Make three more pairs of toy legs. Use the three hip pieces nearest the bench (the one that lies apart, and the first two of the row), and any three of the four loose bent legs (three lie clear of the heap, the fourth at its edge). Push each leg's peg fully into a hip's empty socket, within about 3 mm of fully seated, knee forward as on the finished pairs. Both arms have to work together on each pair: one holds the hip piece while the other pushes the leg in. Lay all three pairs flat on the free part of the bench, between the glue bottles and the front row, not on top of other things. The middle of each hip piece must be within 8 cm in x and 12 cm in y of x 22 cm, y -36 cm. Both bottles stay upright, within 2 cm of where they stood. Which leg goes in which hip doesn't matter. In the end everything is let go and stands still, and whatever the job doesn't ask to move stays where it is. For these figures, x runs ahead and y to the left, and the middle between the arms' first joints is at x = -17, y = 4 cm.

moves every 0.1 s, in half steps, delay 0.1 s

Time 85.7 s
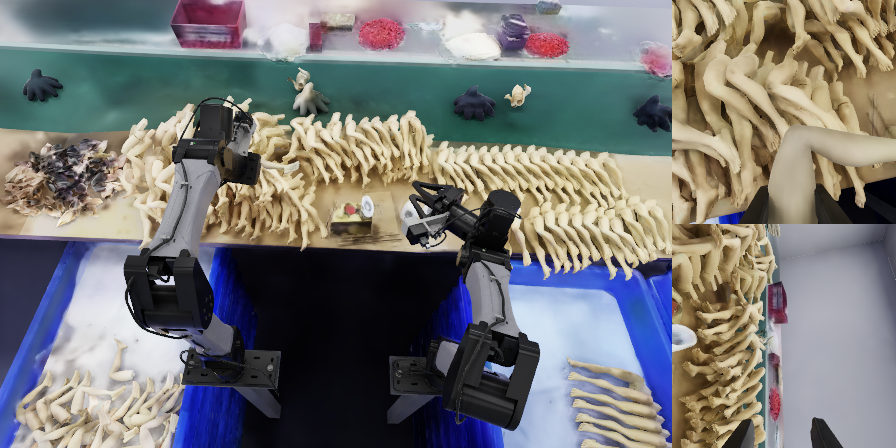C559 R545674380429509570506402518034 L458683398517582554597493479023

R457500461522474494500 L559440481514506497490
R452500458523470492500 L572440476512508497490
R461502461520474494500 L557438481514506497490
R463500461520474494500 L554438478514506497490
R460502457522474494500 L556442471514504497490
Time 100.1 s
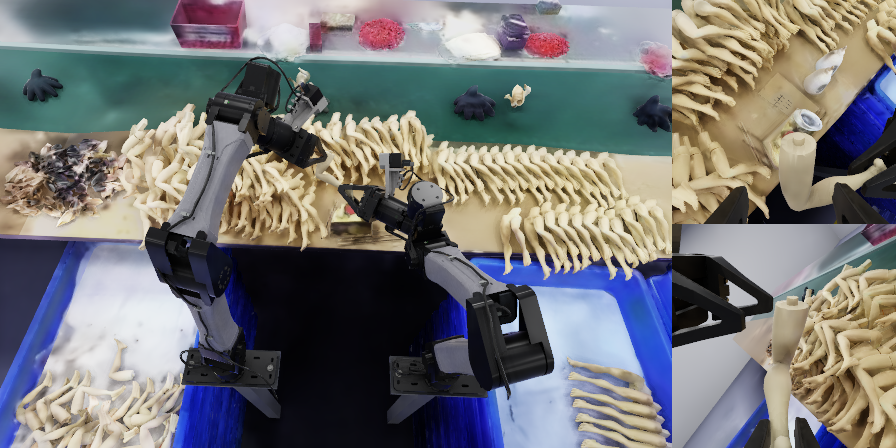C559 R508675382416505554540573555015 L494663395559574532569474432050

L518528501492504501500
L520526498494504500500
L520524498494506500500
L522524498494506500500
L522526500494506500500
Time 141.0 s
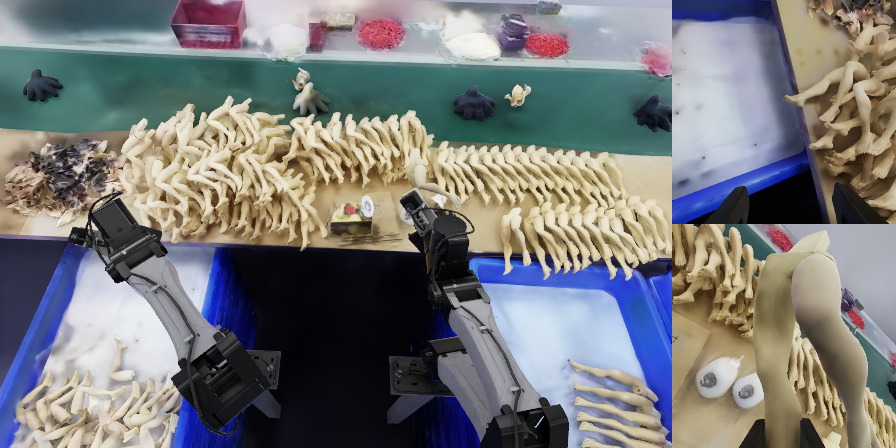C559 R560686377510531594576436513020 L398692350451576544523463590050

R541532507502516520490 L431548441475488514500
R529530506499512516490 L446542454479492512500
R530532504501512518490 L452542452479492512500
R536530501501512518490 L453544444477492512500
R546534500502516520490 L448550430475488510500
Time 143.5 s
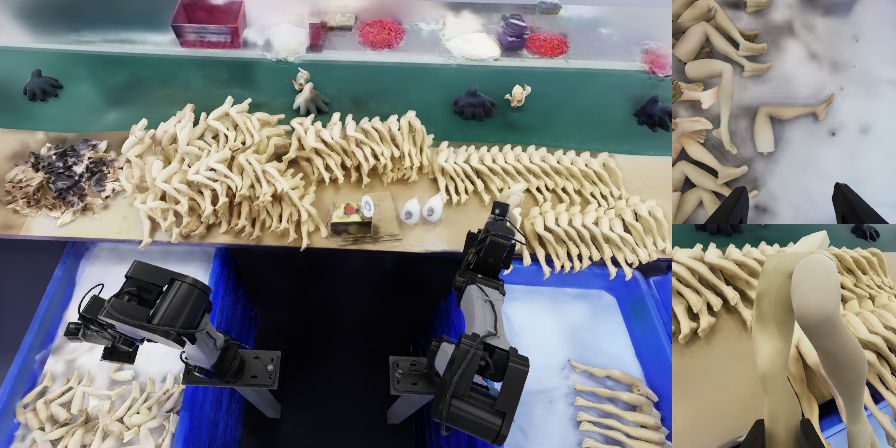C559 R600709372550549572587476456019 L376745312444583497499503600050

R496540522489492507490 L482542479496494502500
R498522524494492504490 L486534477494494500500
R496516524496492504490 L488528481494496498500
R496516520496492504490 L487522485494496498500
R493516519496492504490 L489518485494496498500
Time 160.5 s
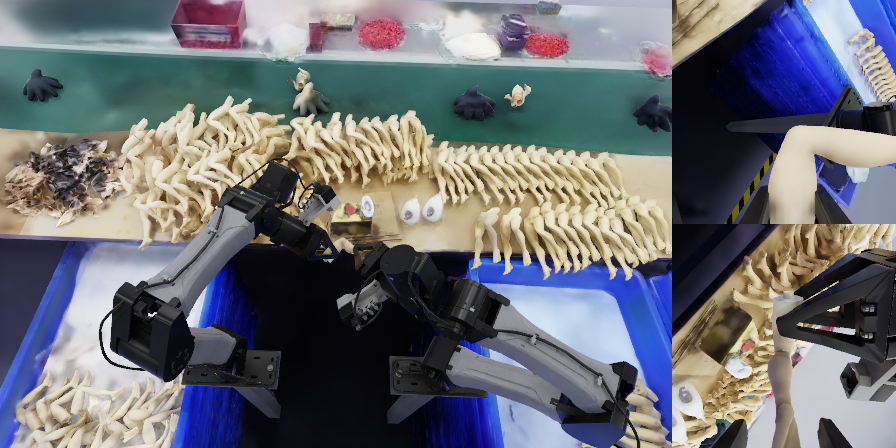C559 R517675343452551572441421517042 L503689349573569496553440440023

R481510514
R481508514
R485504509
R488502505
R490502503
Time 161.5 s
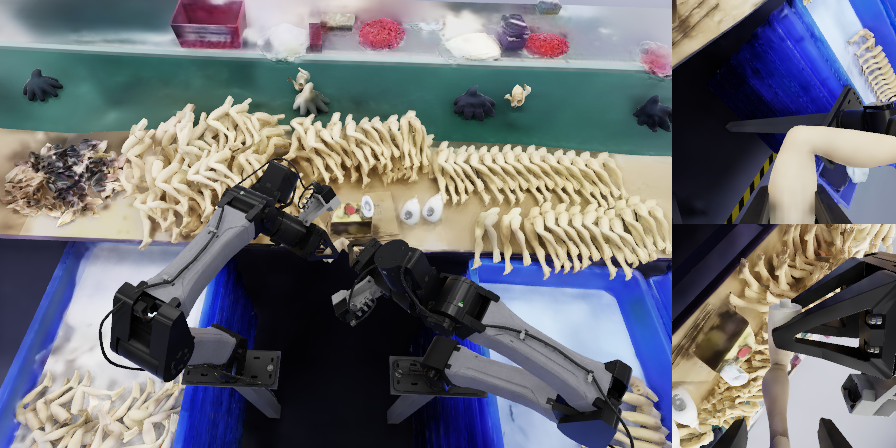C559 R515677345452551571441421516042 L503689349573569496553440440023

hold
hold
hold
R500500498500500500460
R500500500500500500460
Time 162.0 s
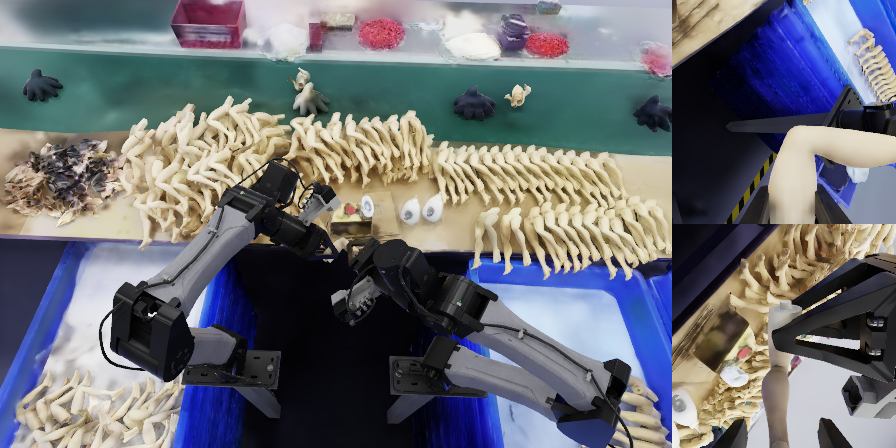C559 R514677345452551571441421516032 L503689349572569496553440440023

R500500500500500500479
R498494500500500502486
R498494500500498502486
R498494500500500502486
R498494500
R498494500
R498494500
R498494498
R498494500
R498494500
R498494500
R498494500
R498494500
R498494500
R498494500
R498494500
R498494500
R498494500
R498494500
R498494498
R498496500
R498496500
R500496500
R498496500
R498496498
R498496500
hold
R500496500
R500496500
R500496500 L502500498498500498528
L502500498498500498528
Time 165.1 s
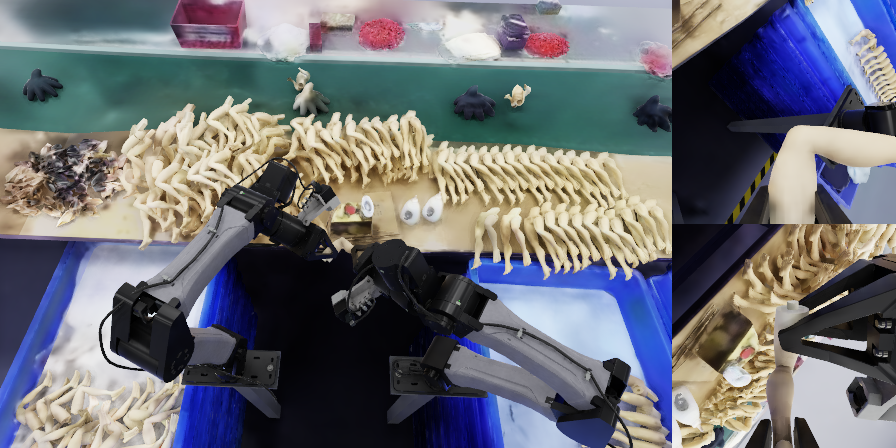C559 R514678345452552571440422517015 L503689349572569496554440440025

L502500500500500498523
R508512501
R512520501497504492490 L498504502
R512522501497504492490 L498504502
R512520501476526524490 L486494501506494500500
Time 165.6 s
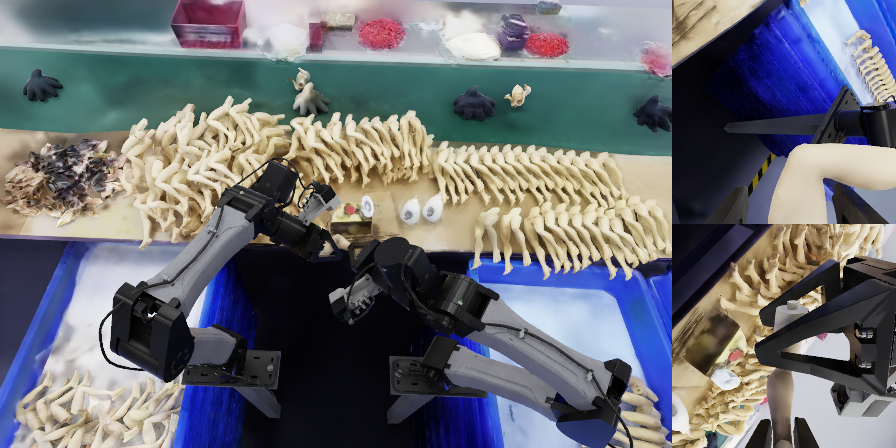C559 R513675345449549570443419515015 L503688349573568495552439440050

R510522499452550556490 L474484502510488497500
R508522499435568584490 L462474501514484497500
R508522499424578597490 L456470504518482495500
R510522499418584603490 L469472515513488493500
R508522499416586607490 L484478525509498491500
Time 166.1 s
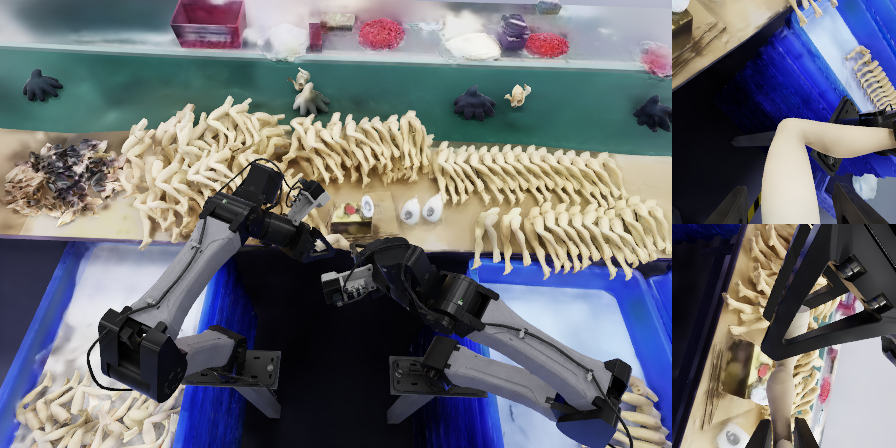C559 R513675345450549571488415551014 L499683349576565506553443438050

R508522499416588607490 L505482538503510490500
R510522499417588609490 L518476549503520488500
R510520499420584603490 L526470550505524486500
R510520499429574590490 L523470538505524486500
R508522501438564575490 L516476529503520490500
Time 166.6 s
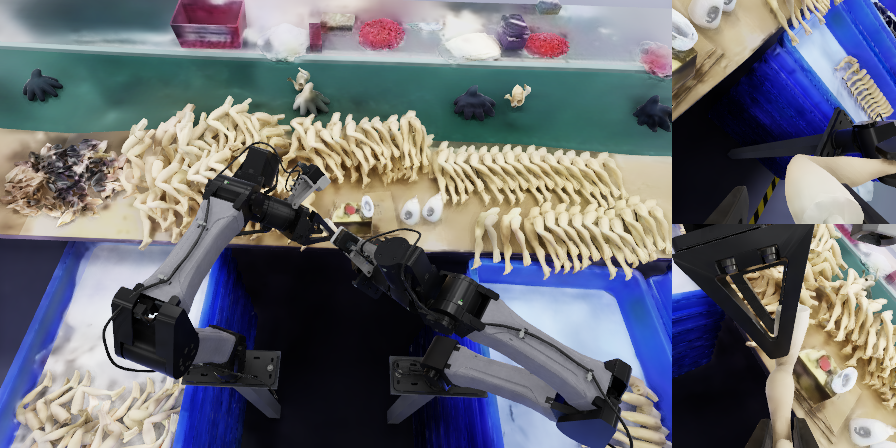C559 R514675345451551571564465568014 L501680357581559502545440434050

R508520499456546550490 L505484518502514494500
R508520499463538541490 L503488514500512494500
R510518499469532535490 L503490512500510496500
R510518499470530531490 L503490514498510496500
R508520499472528528490 L505490514498510496500
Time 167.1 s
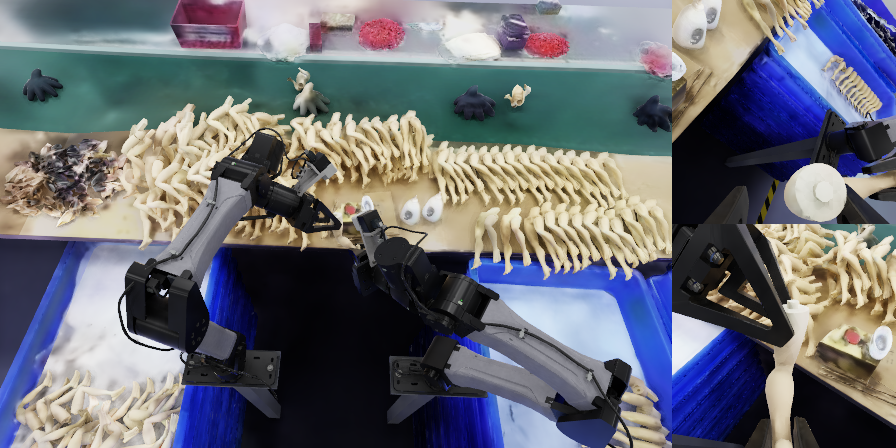C559 R514676345452552571585509552014 L504677361583555496537439429050

R508520499472528526490 L503490512498508496500
R508518499474528526490 L503492512496508496500
R508518499478522522490 L501494510496508496500
R510518499463540543490 L498496506496506496500
R510518499445556567490 L496498502
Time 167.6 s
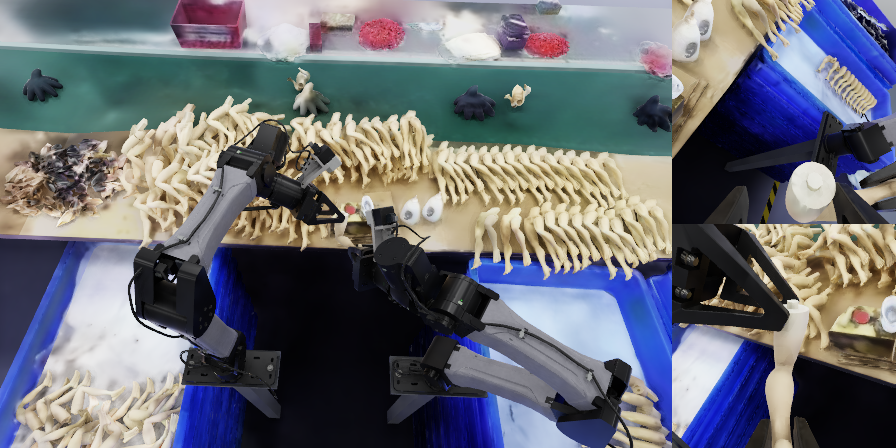C559 R514676345452552570587534535014 L506675364585553493532439427050

R508520499454548556490 L496498500
R508520499469532533490 L496498500
R508520499483516513490 L494498500
R508520499490510503490 L494500502
R508518499494506497490 L496500502
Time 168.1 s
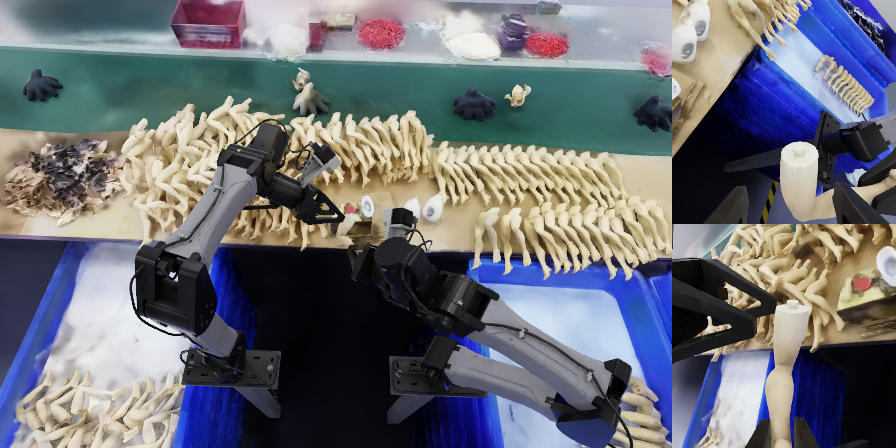C559 R514676345451553570578562508014 L506675364585552492531439427050

R508520499496504494490
R510518501497502492490
R510518499499502492490
R508516499499500492490
R508516499499500492490
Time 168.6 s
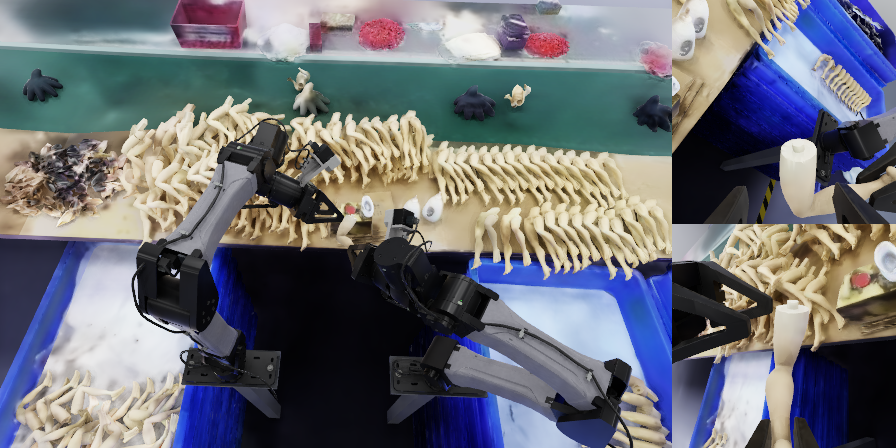C559 R514677344452553569577563505014 L505675364585552491530438428050

R506510502500502494490
R504504502
R504502502
hold
hold
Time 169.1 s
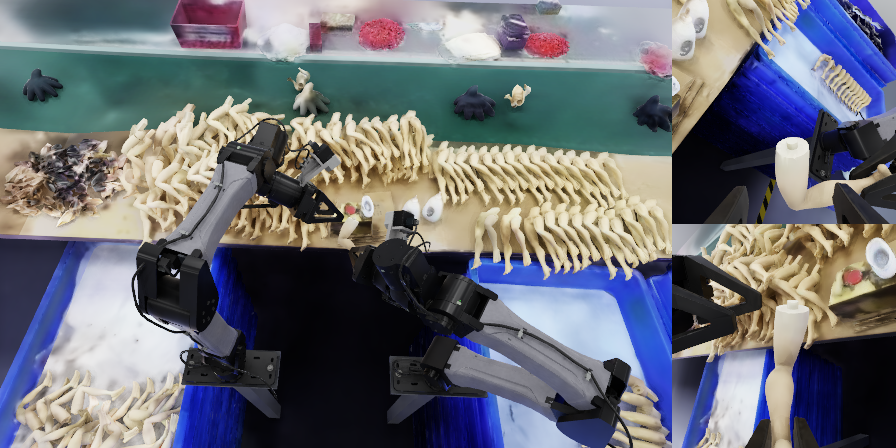C559 R515679344453555569579561504014 L505675364585552491530438428050

hold
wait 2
L507510493496502502500
L515520487494506502500
L513520489494506502500
L517524487492506505500
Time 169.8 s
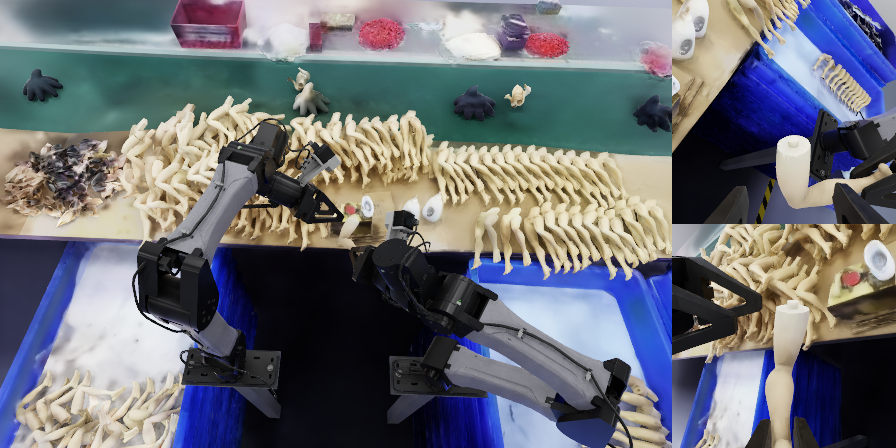C559 R515679345454555570579561504014 L506676364585552490530437428050

L521526484490508505500
L523526482490508505500
L517522487492506503500
L513518489494506502500
L513518489494506502500
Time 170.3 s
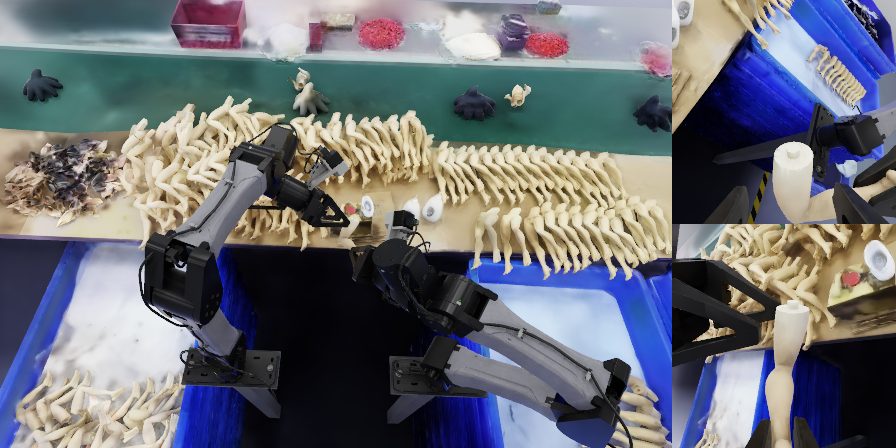C559 R515679345454555570579561504014 L509678362584553484528435429050

L519520486494506502500
L521518486494508502500
L517514489496506502500
L511512491494504502500
L507508493
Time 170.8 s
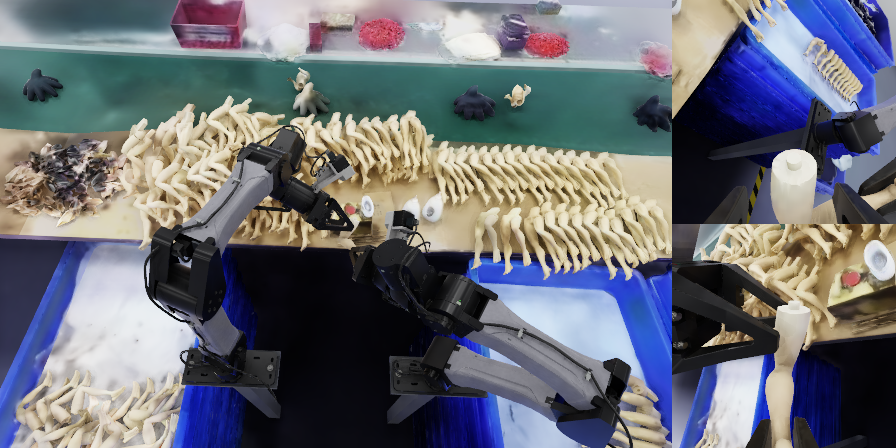C559 R515679345454555570579561504014 L511681361582553480526433431050

L507504493
L507502493
L507502493
L506502496
L502504498
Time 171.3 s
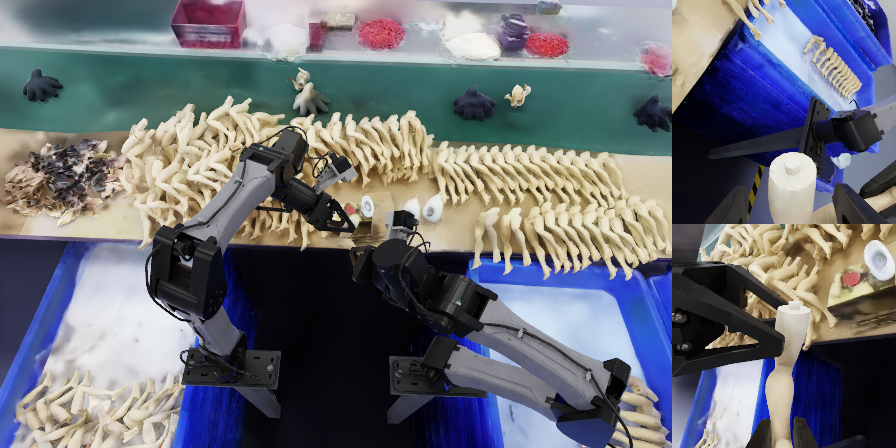C559 R515679345454555570579561504014 L512681361582553479526433431050

hold
hold
hold
hold
hold
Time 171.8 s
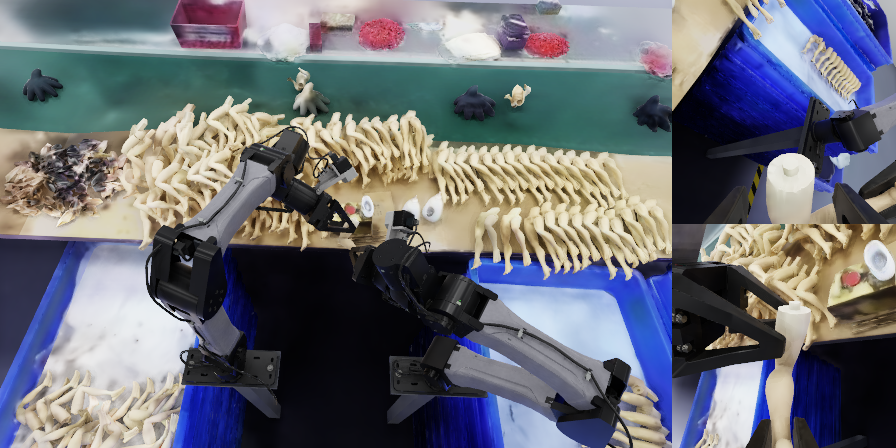C559 R515679345454555570579561504014 L512681361582553479526432431050

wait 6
L500502500500500502460
L500502500500500502460
L500502500500500500470
L500500500500500500478
L500500500500500500478
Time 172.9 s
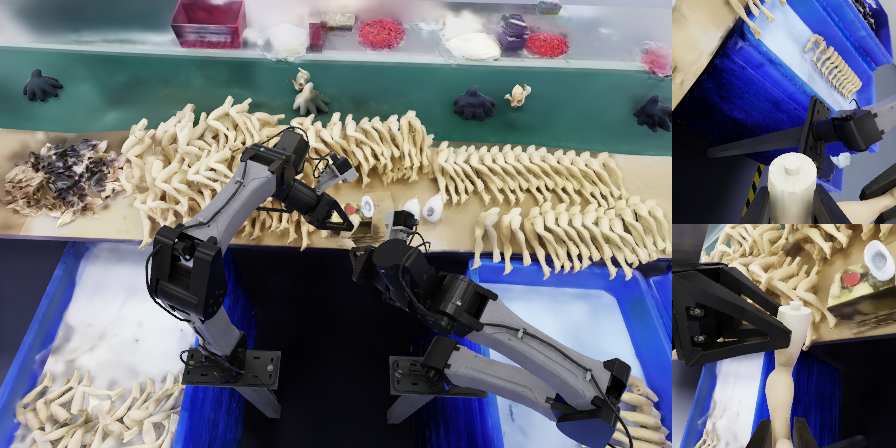C559 R515679345454555570579561505014 L512682361582554479526433431023

L500500500500500500478
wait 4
R500498500500500500522
R498498500500500500522
R500498500500500500518
hold
hold
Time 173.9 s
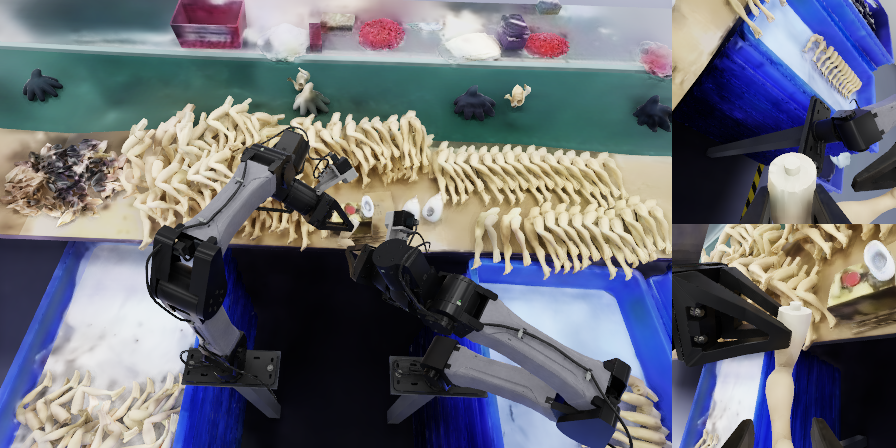C559 R515679345454555570579561505034 L512682360582554479526433431023

hold
R518478472
R536458447
R552446446500508498500
R567434462504520500500
R570466516503538494500
R565500557503546486500
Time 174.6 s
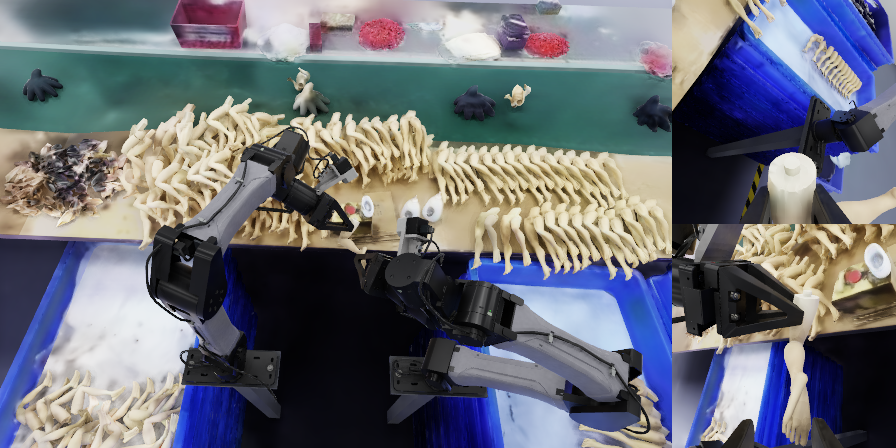C559 R520670336452553570578562507034 L512682360582554479526433431023

R551516564501542486500
R544516567501538486500
R540514569503532488500
R538512569503530490500
R540512569505528490500
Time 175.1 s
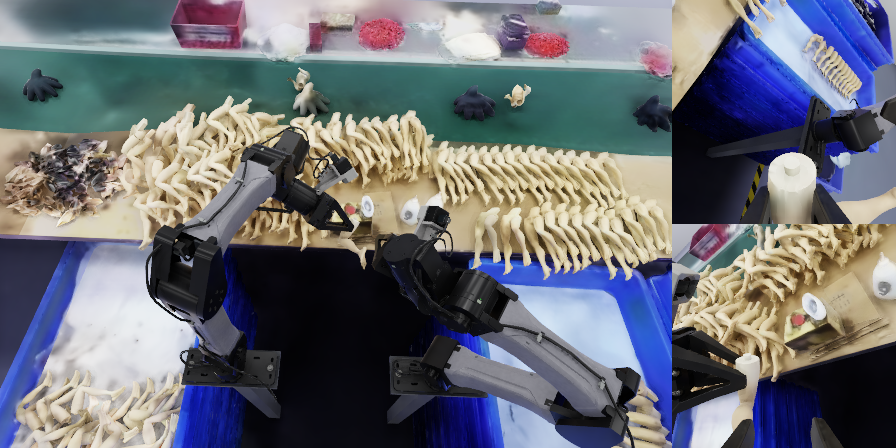C559 R531673348479556580582555483034 L512682360582554479526433431023

R538514567503524492500
R542514569503526492500
R545514565503524492500
R545514563503520494500
R553514560503522494500
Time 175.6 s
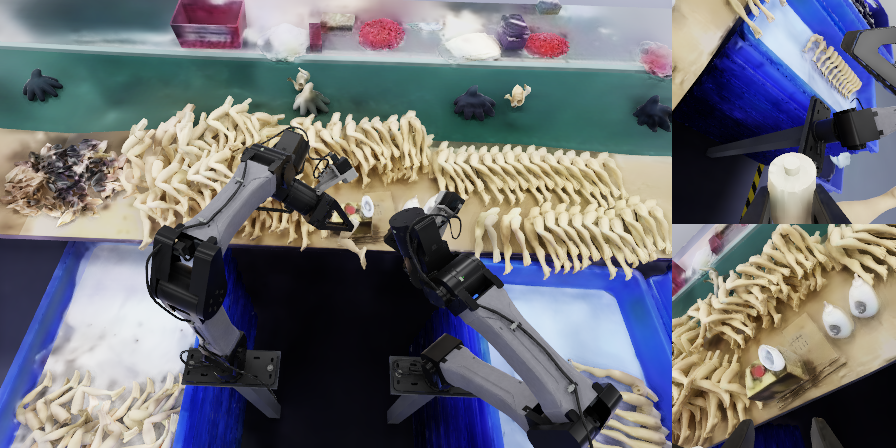C559 R543676361503557582580548464034 L512682360582554479526433431023

R532508546504512496500
R533510541504510496500
R543512541502512496500
R562518547502520496500
R541510537502512498500
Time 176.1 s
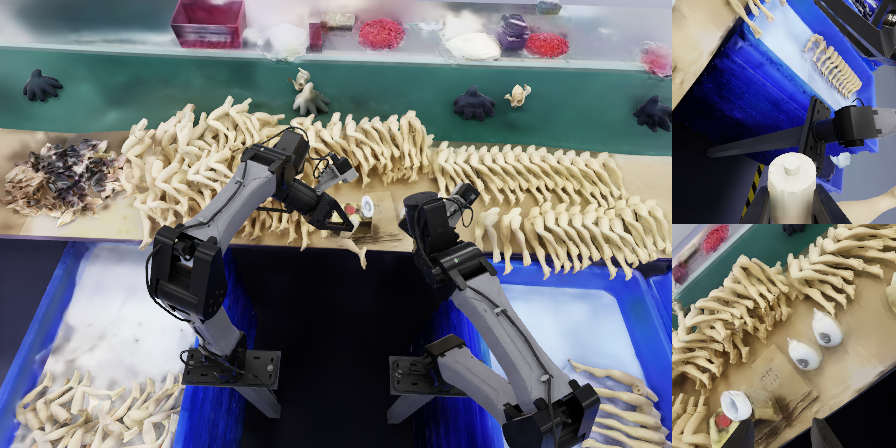C559 R555680369520557579575543450034 L512682360582554479526433431023

R541512533502510498500
R549512532502510496500
R569516534502516494500
R547516530500510496500
R546514526502510498500
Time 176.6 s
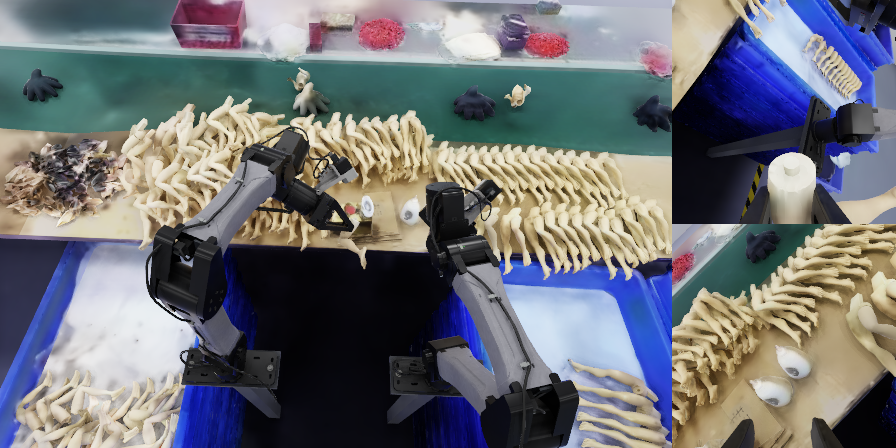C559 R569683373535558574568538438034 L512682360582554479526433431023

R554512524502510498500
R574516522502516496500
R552514520500510496500
R548514518500508496500
R555514514502510496500
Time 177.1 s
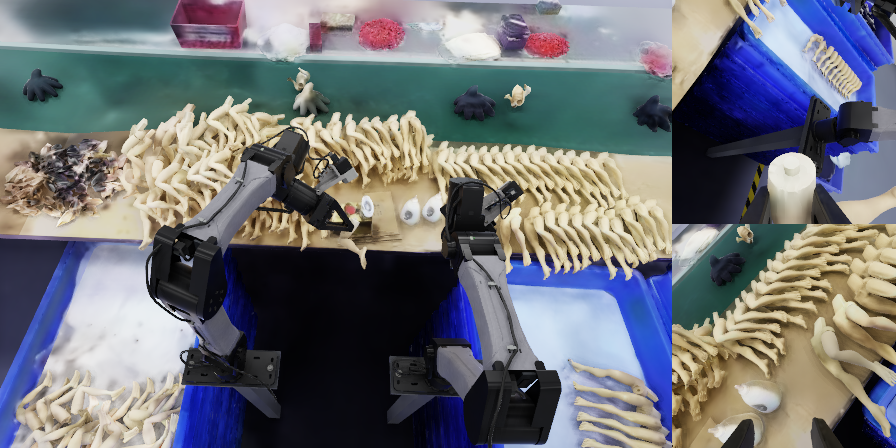C559 R582686375546558567561535428035 L512682360582554479526433431023

R577518510500516496500
R555516510500510498500
R553514508502508498500
R556514503502508498500
R574518498500514496500
